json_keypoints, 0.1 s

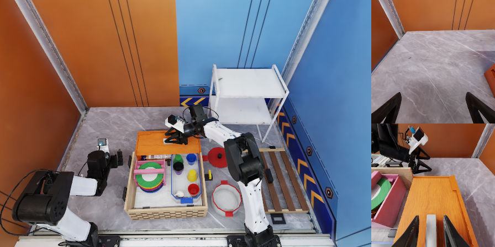R 418 36 150, -5 92 -39, 100 5 -1, 36. L 383 320 82, 90 16 -41, 13 -99 -9, 97. Camera -140 -52 891, 65 0 -76, -1 -100 -1
{"right": {"points": [423.0, -74.7, 196.4, 389.6, 34.4, 149.9, 445.5, 37.0, 149.4]}, "left": {"points": [275.2, 301.3, 130.8, 390.7, 262.6, 76.1, 375.3, 378.0, 87.0]}}

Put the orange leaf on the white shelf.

{"right": {"points": [422.5, -75.4, 192.9, 388.4, 33.7, 146.7, 444.6, 36.3, 145.8]}, "left": {"points": [275.3, 301.3, 131.0, 390.8, 262.6, 76.4, 375.4, 378.1, 87.2]}}
